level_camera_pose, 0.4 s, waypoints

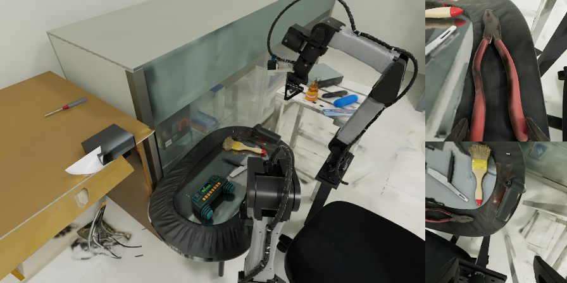R 275 524 845, -28 96 7, 25 0 97, 72. L 190 778 590, 38 55 74, 89 -1 -45, 53. Camera 795, 0 67 74, 100 0 0
R569631461472596507525500597072 L548695397538555574589499455053

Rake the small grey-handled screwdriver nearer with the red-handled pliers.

L547694399536554576590500457012
